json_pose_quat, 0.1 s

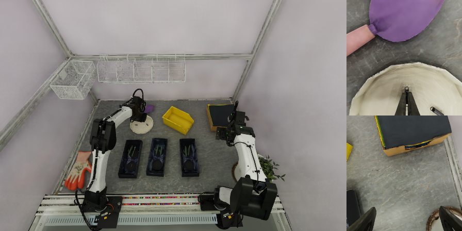R 304 -372 164, 47 -12 -88, -22 -98 1, 91. L 538 159 24, 38 -11 -92, -27 -96 0, 3. Camera -121 -68 877, 63 0 -78, -1 -100 -1
{"right": {"position": [0.304, -0.372, 0.164], "rotation": [0.033, 0.963, -0.105, 0.245], "gripper": 0.091}, "left": {"position": [0.538, 0.159, 0.024], "rotation": [0.027, 0.970, -0.132, 0.200], "gripper": 0.003}}

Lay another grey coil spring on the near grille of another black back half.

{"right": {"rotation": [0.033, 0.963, -0.105, 0.246]}, "left": {"position": [0.504, 0.139, 0.073], "rotation": [0.022, 0.972, -0.119, 0.202], "gripper": 0.000}}
